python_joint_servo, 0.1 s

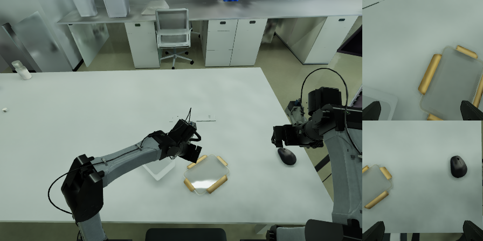R joints -13 78 98 -84 -5 -11, 279 -359 304, 44 -1 -90, -1 -100 0, 92. L joints -46 105 86 -37 -9 -15, 346 -14 157, 49 -29 -82, -48 -88 3, 92. Camera -106 -6 817, 69 2 -72, 1 -100 -3
right.servo_j([-0.222, 1.365, 1.713, -1.465, -0.089, -0.188])
right.gripper.move(0.092)
left.servo_j([-0.805, 1.828, 1.499, -0.644, -0.154, -0.269])
left.gripper.move(0.092)

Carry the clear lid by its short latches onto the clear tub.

left.servo_j([-0.837, 1.909, 1.562, -0.578, -0.141, -0.222])
